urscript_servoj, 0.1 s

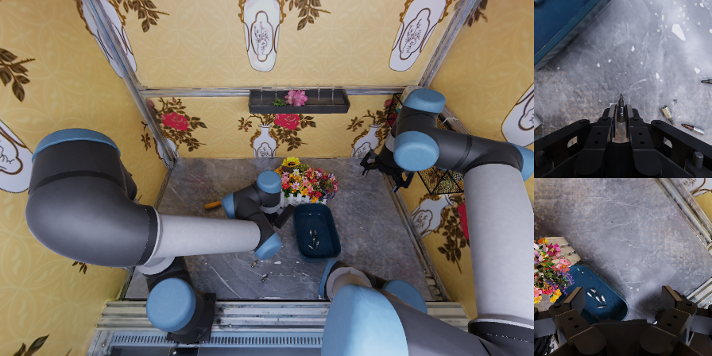R joints -205 -116 116 -89 -91 17, 329 -310 317, -1 -1 -100, -67 -74 1, 85. L joints -240 -88 135 -137 -90 67, 307 43 68, 0 1 -100, -80 60 1, 10. Camera -120 36 880, 64 2 -77, 1 -100 -2
servoj([-3.5708, -2.0310, 2.0191, -1.5530, -1.5816, 0.3027]) # right
rq_move(0) # right
servoj([-4.1837, -1.5308, 2.3611, -2.3953, -1.5754, 1.1774]) # left
rq_move(224) # left

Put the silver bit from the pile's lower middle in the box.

servoj([-4.2013, -1.5798, 2.3262, -2.3169, -1.5750, 1.1614]) # left
rq_move(254) # left
